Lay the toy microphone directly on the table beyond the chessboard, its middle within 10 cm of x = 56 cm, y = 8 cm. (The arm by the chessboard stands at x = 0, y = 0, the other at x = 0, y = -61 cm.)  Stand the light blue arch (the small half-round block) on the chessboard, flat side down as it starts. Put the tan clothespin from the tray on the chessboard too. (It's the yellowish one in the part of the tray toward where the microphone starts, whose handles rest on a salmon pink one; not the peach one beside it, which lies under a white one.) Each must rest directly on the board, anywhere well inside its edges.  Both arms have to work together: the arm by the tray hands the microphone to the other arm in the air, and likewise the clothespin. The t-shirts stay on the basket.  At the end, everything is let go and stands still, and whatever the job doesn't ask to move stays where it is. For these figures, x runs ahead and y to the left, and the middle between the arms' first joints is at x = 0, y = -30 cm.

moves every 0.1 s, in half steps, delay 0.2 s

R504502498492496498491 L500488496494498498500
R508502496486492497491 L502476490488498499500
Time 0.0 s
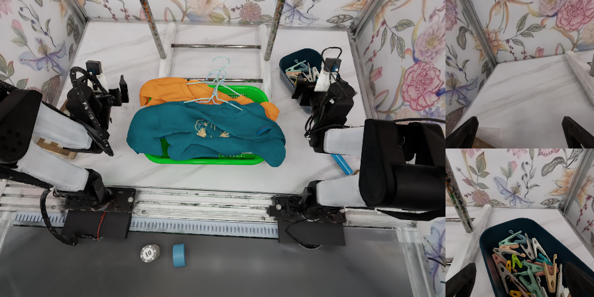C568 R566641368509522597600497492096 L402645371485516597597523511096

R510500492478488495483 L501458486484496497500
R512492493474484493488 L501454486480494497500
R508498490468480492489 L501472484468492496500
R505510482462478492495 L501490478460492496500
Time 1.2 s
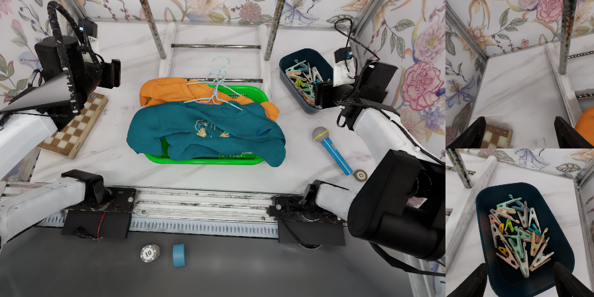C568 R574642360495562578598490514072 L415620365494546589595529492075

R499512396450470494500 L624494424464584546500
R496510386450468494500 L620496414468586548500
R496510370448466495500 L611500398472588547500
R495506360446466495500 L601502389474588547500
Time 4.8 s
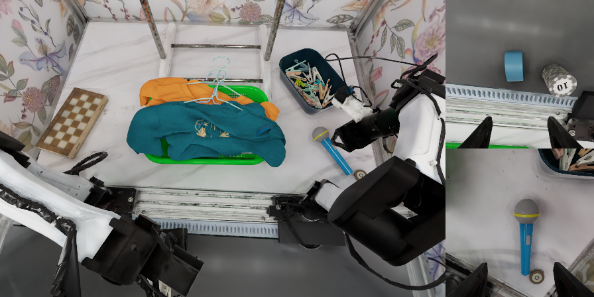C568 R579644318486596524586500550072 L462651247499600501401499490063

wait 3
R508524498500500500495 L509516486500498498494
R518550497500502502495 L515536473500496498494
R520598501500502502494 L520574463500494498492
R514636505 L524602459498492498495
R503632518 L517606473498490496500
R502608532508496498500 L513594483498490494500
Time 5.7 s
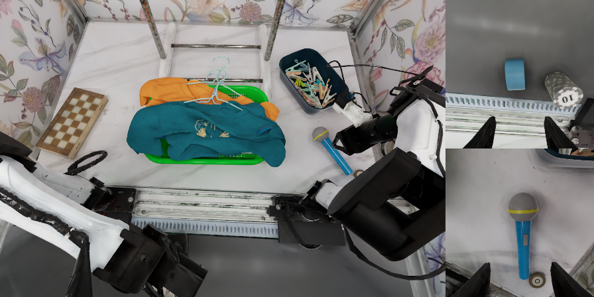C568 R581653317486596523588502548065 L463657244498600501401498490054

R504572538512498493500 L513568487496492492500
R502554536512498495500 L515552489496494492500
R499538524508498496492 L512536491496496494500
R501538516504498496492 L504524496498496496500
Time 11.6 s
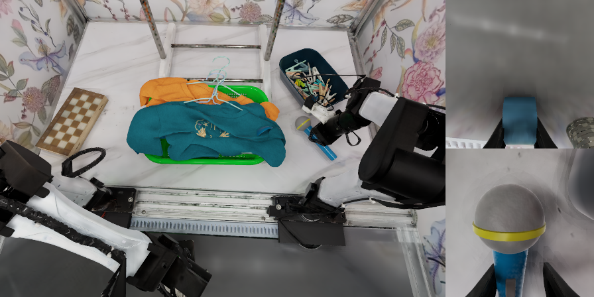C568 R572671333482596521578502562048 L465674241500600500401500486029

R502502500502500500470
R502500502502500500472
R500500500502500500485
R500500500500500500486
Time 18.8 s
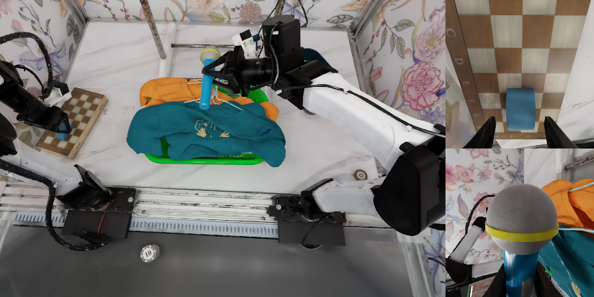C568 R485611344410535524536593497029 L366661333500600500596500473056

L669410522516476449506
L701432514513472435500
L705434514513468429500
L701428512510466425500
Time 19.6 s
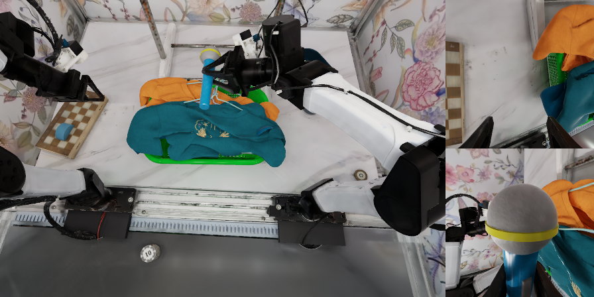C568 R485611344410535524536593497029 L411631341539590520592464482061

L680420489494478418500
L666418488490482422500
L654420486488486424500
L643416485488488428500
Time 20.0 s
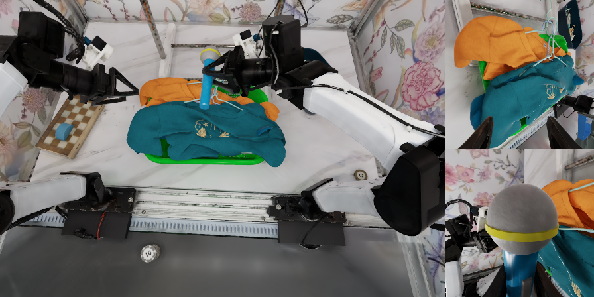C568 R485611344410535524536593497029 L439621336567571523574434488061

L639416481487490431500
L617420486489492440500
L594426493493492448500
L557444509498492464500
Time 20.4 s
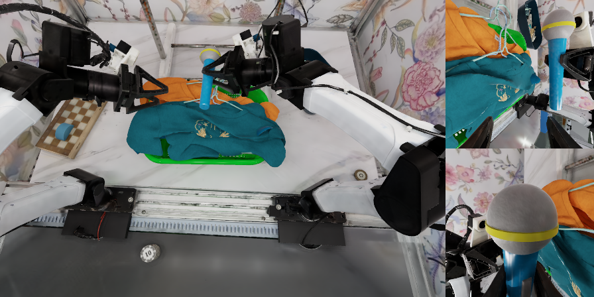C568 R485611344410535524536593497029 L461613330584550519552415496061

L527460517501490476500
L513472515505492484500
L509482512505494488500
L506488508506496492500
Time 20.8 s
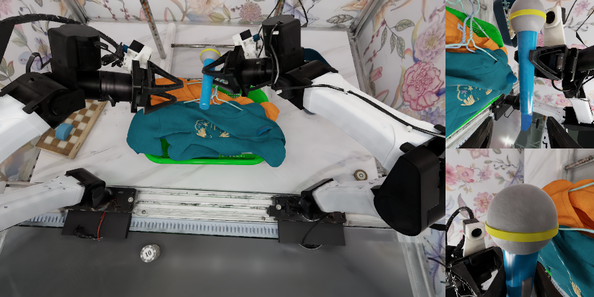C568 R485611344410535524536593497029 L470607329591538519539408501061

L504488506506498494500
L504488504508498494500
L502490504508500496500
L502494502
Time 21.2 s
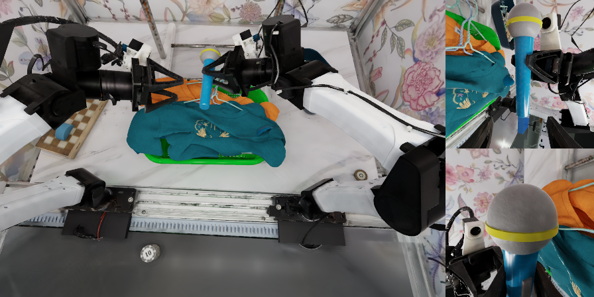C568 R485611344410535524536593497029 L470606330591536521536407502061

L502496502
hold
hold
hold
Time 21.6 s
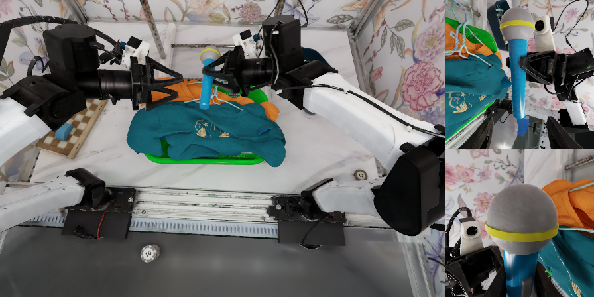C568 R485611344410535524536593497029 L470604330592533523534406499061

hold
L522510509498500500494
L543518520498500500494
L567528529498500500493
L578530538
L568520535502494498500
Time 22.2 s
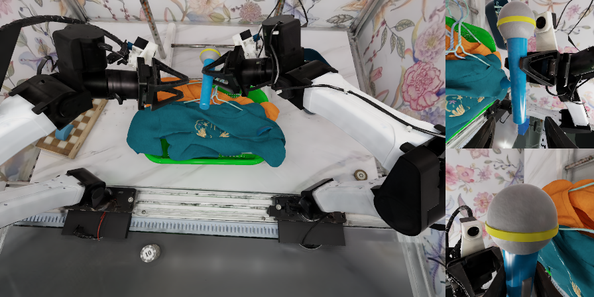C568 R485611344410535524536593497029 L475606331592534520535406499055

L554508529504492496500
L531492525506492494495
L517486519506494494495
L507488514502494496493
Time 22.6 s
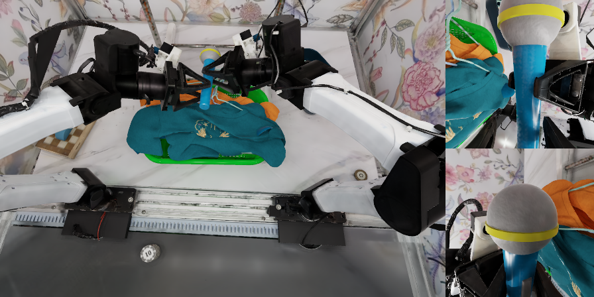C568 R485611344410535524536593497029 L485613334591536519537407500052

L504490510
L502492506500496498494
L502492506
L502494504500498498469
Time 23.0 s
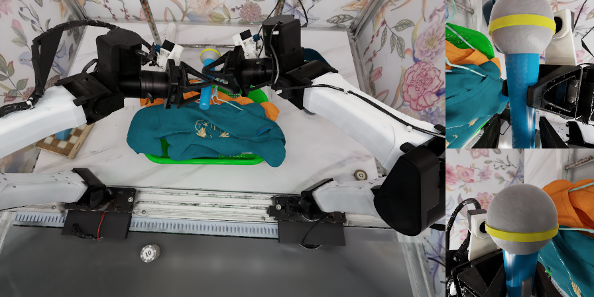C568 R485611344410535524536593497029 L486612335591534522535406499044

L502494502500500500471
L500496502500500500485
L500498502500500500487
L500498502500500500487
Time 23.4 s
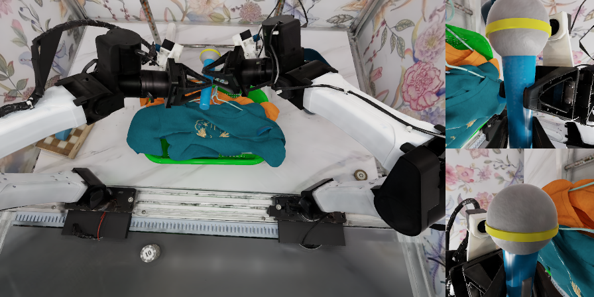C568 R485611344410535524536593497029 L486611336592534522535406499026

L500498502500500500487
R500498500500500502528
R500500500500498502528
R502500500500498500520
hold
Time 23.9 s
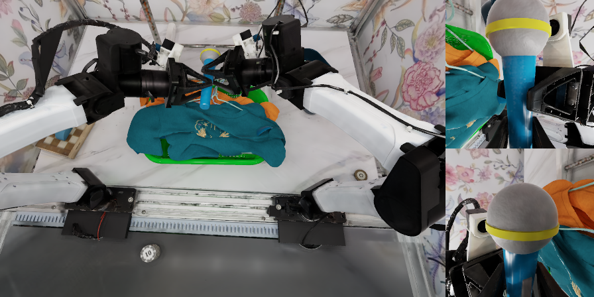C568 R485611344409535524535593497045 L487611336591534522535406499026

R522496497 L474490493
R540490490 L449482490500500502490
R576488492500502494494 L410490510505496516490
R600490497501504486494 L383498530509494530490
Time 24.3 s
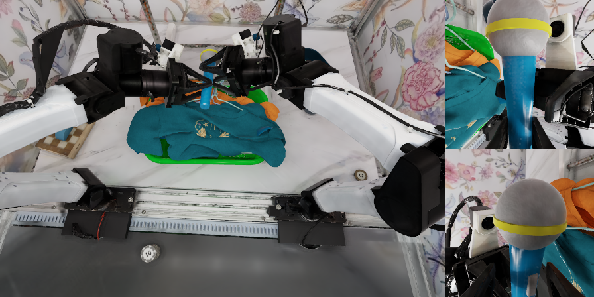C568 R486610344409534523535594498055 L485611336591535523535406501026

R615514520503506472480 L366526549510492550490
R616540534502504458484 L360552551507494564490
R620568544501504446488 L356578543502498574490
R624592546497502440500 L348596537496498580490
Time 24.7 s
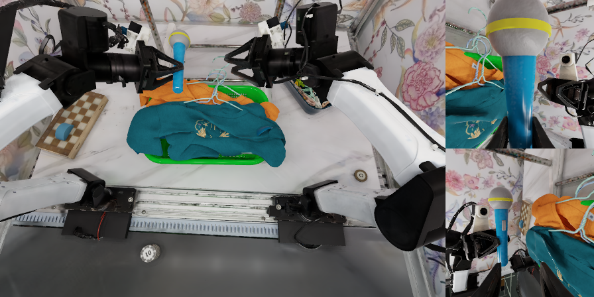C568 R502604348413537532540592503039 L467608346582544535547412500026

R630606542495504436500 L344600538494498578490
R634608538495502434500 L344596540494500576490
R636606533495502432500 L352592553493502570490
R638604531495500432500 L361588565493504566490
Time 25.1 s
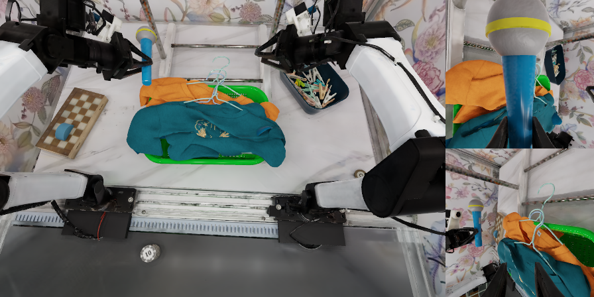C568 R521611358427556539562578505031 L443618358559570541575434506026

R639608527493500434500 L372584580493506560490
R641610525491500436500 L378580592493506556490
R641612521489500436500 L387576604492506550490
R641610521489498438500 L393574609492506546490
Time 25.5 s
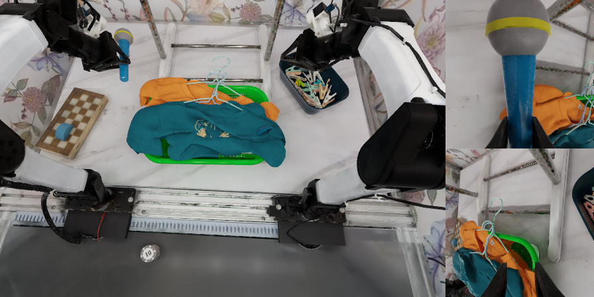C568 R541623366448574543583556505031 L422631372533586540591460510026

R641610517489498438495 L399574615492506542490
R643608519489496440495 L402574617492504540490
R633602516489496444491 L408578617492504538490
R623600510488496451493 L411584612490502537490
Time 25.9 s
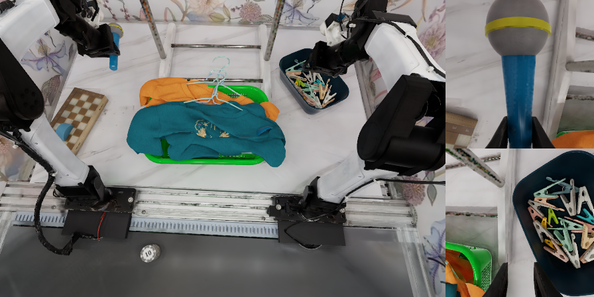C568 R561637371471586542595531503028 L406642393514592537597481511026

R594584503488496461494 L434602577487502527490
R574572496486498469500 L456618542487502519490
R545558488487500481500 L476606505487502511490
R527548481485500489500 L486584501492504506490
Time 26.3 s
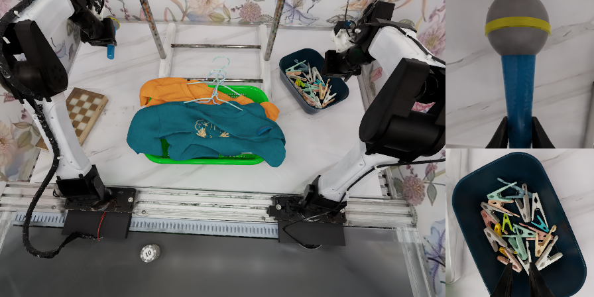C568 R578646376490590542599509505019 L395655413501593536599495511026

R517544477486502495500 L490564496496502504490
R511544475484502499500 L492560492
R509544474484504499500 L491552488494502502490
R509544474482504501500 L493544486492502502490
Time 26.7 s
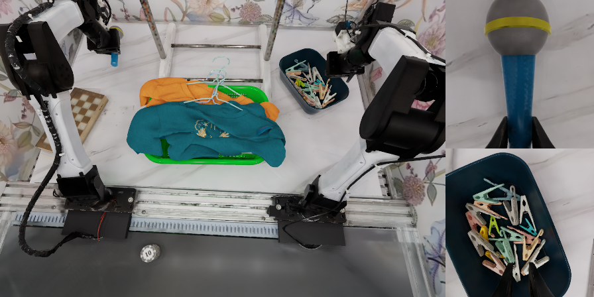C568 R581647377495590543600502507018 L394665415498594535599498510026

R507540476484504501500 L493536484492502502490
R503526482488502501500 L493532482492502502490
R499512486494502500500 L493532480492502500490
R498502492 L495532480490502500490
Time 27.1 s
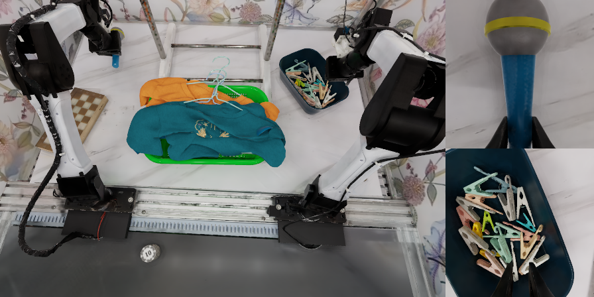C568 R582652375496592539600502505018 L394667415498593536599498510026

R498500496 L495528482492500500490
R498496500 L496518490
R498494500 L498512492
R498494500 L500504496
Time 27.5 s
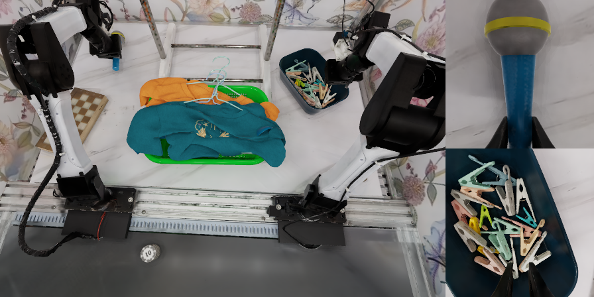C568 R582653374496593536600502505018 L393670414498594533600499510026

R498494502
R498494502
R498494502
R500494502
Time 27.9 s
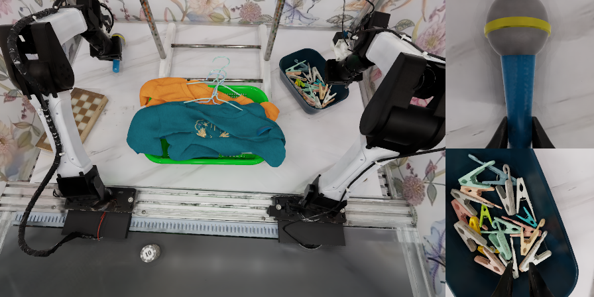C568 R582654373496593536600502505018 L393671413498595532600499510026

R500494502
R500494502
R503518512502500502500 L500498500500500500531
R505542522502500504500 L500496498498500500531
R505558530 L500494498498500500521
R504576532498500506500 L500492500
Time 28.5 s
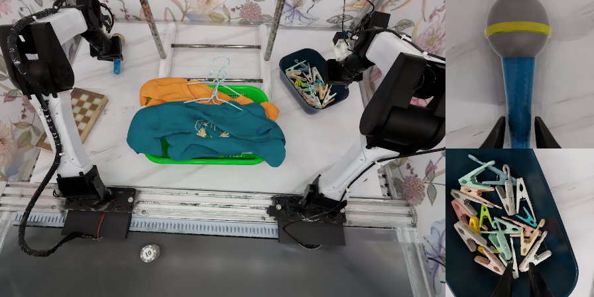C568 R582654374497593537600502505018 L393671413498595532600499510045

R501560522498500506500 L500464494
R499536516 L499438488
R499516512 L498396468
R498512510 L497358448
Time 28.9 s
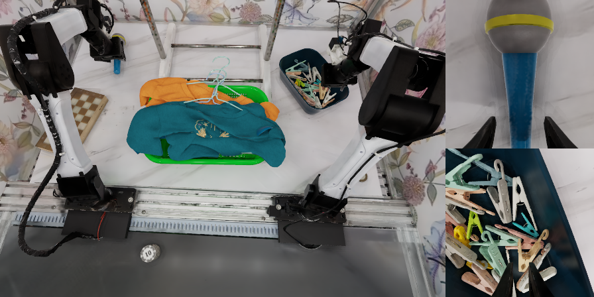C568 R583661377496594535600503504018 L393671412498595530600499510055

R496514508 L495350446508500502500
R496514506 L495368446508500502500
R498514504 L498424460
R498514500 L501472470
